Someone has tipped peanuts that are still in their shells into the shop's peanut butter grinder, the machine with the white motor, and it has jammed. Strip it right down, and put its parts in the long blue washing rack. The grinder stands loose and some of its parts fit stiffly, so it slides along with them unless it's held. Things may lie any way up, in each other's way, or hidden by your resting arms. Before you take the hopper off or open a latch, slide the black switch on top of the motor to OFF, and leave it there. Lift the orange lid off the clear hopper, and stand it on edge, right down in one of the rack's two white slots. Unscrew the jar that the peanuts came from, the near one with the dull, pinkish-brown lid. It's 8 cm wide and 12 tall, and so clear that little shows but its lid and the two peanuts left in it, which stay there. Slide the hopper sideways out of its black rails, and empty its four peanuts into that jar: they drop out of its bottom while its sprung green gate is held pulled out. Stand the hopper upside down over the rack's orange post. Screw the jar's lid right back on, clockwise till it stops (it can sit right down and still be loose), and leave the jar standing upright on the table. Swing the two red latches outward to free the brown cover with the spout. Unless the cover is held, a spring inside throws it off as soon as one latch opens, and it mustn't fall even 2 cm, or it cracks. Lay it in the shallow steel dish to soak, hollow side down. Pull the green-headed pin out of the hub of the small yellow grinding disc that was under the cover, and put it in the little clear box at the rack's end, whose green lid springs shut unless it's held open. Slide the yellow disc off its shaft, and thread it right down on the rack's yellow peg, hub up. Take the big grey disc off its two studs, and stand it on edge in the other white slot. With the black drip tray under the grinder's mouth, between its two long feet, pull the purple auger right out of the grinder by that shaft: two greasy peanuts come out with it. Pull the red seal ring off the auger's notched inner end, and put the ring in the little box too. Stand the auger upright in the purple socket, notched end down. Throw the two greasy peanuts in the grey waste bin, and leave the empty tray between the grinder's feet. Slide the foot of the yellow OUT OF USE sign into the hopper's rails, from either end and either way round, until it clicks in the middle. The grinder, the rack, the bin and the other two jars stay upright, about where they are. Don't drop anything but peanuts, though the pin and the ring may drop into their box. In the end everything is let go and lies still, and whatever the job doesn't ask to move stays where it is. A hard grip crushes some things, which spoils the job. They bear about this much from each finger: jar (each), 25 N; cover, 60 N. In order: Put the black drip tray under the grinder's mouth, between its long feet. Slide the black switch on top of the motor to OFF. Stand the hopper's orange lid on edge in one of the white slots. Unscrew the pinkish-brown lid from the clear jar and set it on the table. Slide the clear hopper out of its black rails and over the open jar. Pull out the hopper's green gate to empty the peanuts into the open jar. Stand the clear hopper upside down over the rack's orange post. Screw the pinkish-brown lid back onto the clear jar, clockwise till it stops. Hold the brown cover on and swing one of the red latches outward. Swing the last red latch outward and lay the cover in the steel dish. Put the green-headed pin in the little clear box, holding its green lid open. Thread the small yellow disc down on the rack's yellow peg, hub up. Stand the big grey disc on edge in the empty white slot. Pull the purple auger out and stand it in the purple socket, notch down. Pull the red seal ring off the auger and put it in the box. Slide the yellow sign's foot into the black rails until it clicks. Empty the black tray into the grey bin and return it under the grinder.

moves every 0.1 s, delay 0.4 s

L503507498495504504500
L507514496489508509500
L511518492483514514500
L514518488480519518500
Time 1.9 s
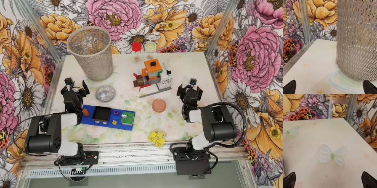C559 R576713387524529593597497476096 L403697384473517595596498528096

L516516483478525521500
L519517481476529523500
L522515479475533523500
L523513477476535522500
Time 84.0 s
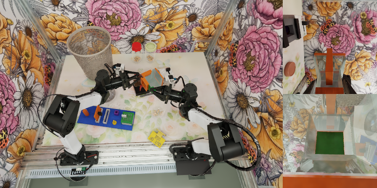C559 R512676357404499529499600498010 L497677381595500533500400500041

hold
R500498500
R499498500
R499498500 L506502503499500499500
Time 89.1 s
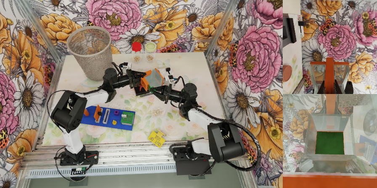C559 R512676357404500529499600497013 L506678384595500532500400502012

R500504500 L500494499502500497490
R508507495497498499500 L500494499501501497490
R517509491496497499500 L500494499
R531515489494500497540 L500495500
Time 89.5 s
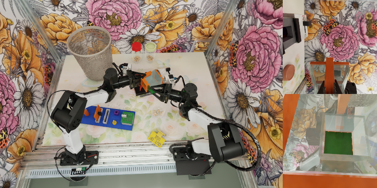C559 R512675357404499529499600500036 L506680384595503532502400503012

R542522488492504495540 L501497499
R544534492489511490540 L491504501495497502490
R541547497485516487520 L482509504489493506490
R538555500482519483511 L463513503482487511490
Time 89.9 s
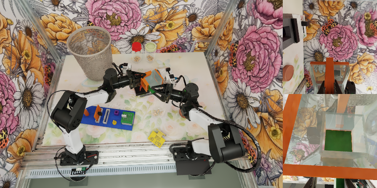C559 R515674357404498528499600502046 L506679384595501532501400502012

R537559503480522480500 L447508503479481514490
R538561503477522475500 L428500500478475516490
R540560502476521471500 L418500497477472518490
R541562496472518468500 L412507494475471520490
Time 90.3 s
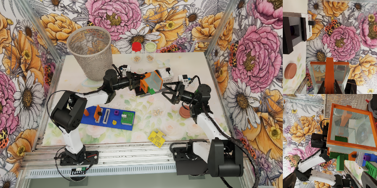C559 R530676357410506544509599506095 L503685384593510535506401513012

R541566489469515466500 L410514490474470521490
R539567483465511465500 L410519486473470521490
R538566478464507465500 L410517483473471521490
R537563473463503465500 L411509480475472520490
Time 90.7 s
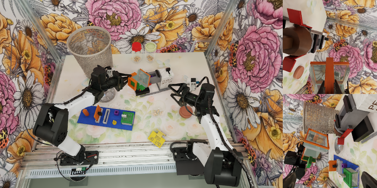C559 R540684361425528560531595494095 L482681384580527553511405530012

R537559469463500466500 L412502478476473520490
R535554466463496467500 L414502470475475520490
R534550465463494468500 L416505464473477520490
R532545465465492471500 L420509455469482520490
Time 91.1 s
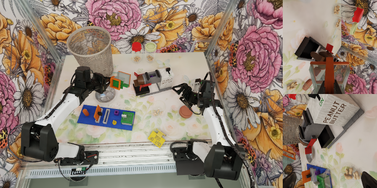C559 R550696363448562559558576472095 L454685381553554565514419557012

R529541465467492473500 L424512448465486519490
R525536466470492477500 L438516443460496515490
R522532467472492480500 L451522439457503511490
R518529470475494484500 L469523439458509504490
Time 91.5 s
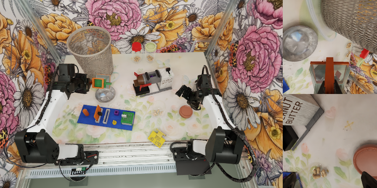C559 R560707361472588539580544459095 L427685376523575562507435576012

R515527471477495487500 L482521441460512498490
R511524473480496491500 L492518449466512494490
R508521474482498494500 L496517457471510493490
R505515475485499496500 L500518466479507493490
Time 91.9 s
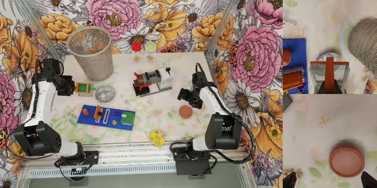C559 R567716358492598519591515461095 L405689365506594532506467594012

R502512476487500498500 L502519473484505494490
R501510476488501499500 L504516476488503495490
R500510476488501500500 L507516476488502495490
R501510477488501500500 L507510479490501496490
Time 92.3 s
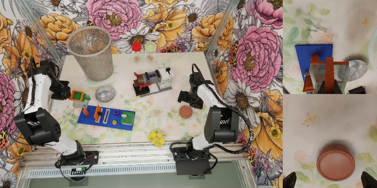C559 R570720357498599512593506464095 L400696358511599510513488598012

R501510477488501500500 L506505482491501496490
R501509478488501500500 L506501482491501496490
R500507480490501500500 L506501482491501496490
R500505485493501500500 L506501481491500496490
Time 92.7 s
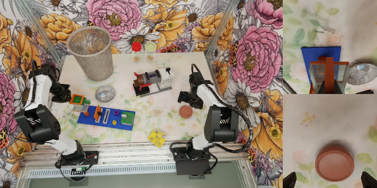C559 R570720357499599511593505465095 L400701356512599505515494599012

R500503490496501500500 L506500481491500496490
R500503494 L506500481491500496490
R500502497 L506500482492500496490
L506499485493500497490
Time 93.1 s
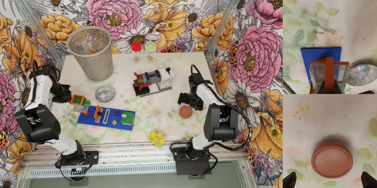C559 R570722354499600504593502464095 L400702356512599504515494599012

L504499489495500498490
L503499492497500499490
L502499496
hold
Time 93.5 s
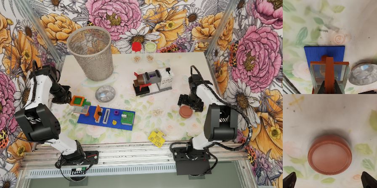C559 R570722352500600501593501464095 L400702354515599501515497599012

hold
hold
hold
R501506504502500500500 L499507504
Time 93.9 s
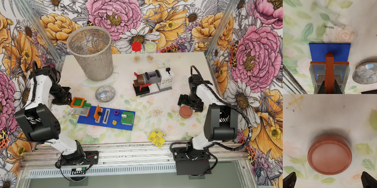C559 R570722351500600501593501464095 L401702352516599497515501599012

R501512507503500499500 L499514507503500501490
R501517506 L499523507503500501490
R501519507 L499528508504500500490
R501520507 L498528509504499501490
R501520506 L498527511504499501490
R500518505501500500500 L498526510504500501490
